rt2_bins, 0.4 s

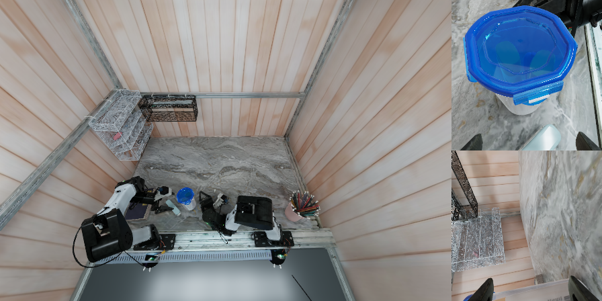R 205 71 75, 86 46 -20, -21 -3 -98, 65. L 170 227 111, 9 -78 -62, -99 -12 1, 79. Camera -122 -53 882, 64 -2 -77, -2 -100 0

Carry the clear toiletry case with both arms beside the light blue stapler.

1 128 128 128 128 128 128 79 128 128 128 128 128 128 42
